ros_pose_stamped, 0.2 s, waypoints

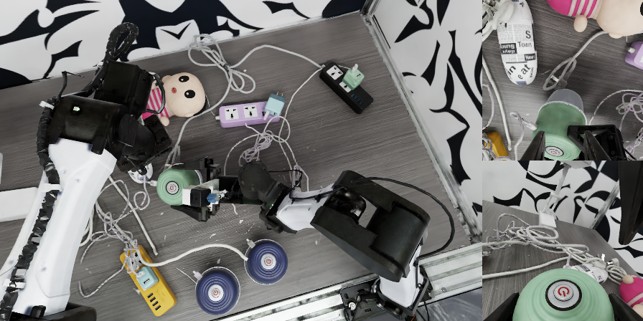R 333 82 105, 33 94 -9, 88 -27 39, 80. L 399 103 174, 18 -9 -98, 25 -96 13, 36. Camera 147 -4 772, 30 -9 -95, -26 -96 1
right_pose: {position: {x: 0.3333, y: 0.0819, z: 0.1048}, orientation: {x: -0.504, y: -0.539, z: -0.617, w: 0.273}}
right_gripper: {position: 0.0797}
left_pose: {position: {x: 0.3993, y: 0.1030, z: 0.1739}, orientation: {x: 0.986, y: 0.133, z: 0.083, w: 0.055}}
left_gripper: {position: 0.0362}

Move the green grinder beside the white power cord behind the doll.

right_pose: {position: {x: 0.3365, y: 0.0804, z: 0.1208}, orientation: {x: -0.523, y: -0.520, z: -0.607, w: 0.295}}
right_gripper: {position: 0.0393}
left_pose: {position: {x: 0.4142, y: 0.1415, z: 0.1641}, orientation: {x: 0.961, y: 0.268, z: 0.063, w: -0.018}}
